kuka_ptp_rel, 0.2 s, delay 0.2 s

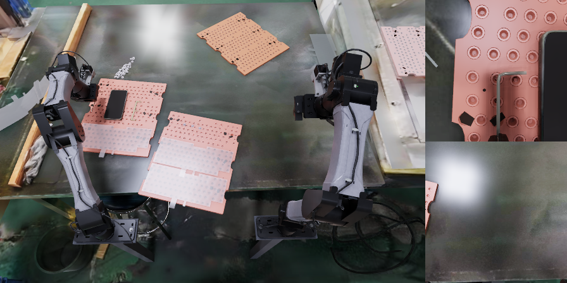R joints -14 76 99 -85 -5 -12, 273 -358 307, 47 -1 -88, -1 -100 0, 92. L joints 16 141 129 -59 9 17, 542 441 59, 35 -6 -94, -5 -100 4, 2. Camera -194 -45 932, 51 -2 -86, -2 -100 1

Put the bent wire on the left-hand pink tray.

L: PTP_REL {A1 -0.10, A2 0.89, A3 -0.74, A4 1.84, A5 -0.01, A6 -0.18}
L: GRIP(0.0)
